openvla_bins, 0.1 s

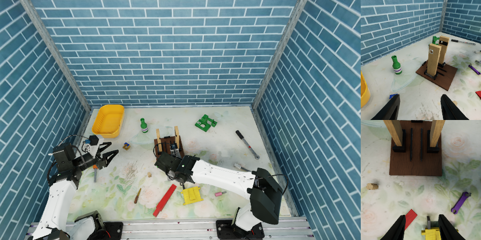R -16 225 822, -9 16 98, 97 -19 12, 45. L -302 125 791, 67 -36 64, 72 53 -46, 55. Camera 914, 0 -64 -77

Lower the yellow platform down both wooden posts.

135 136 125 120 129 126 129 128 128 128 128 128 128 156
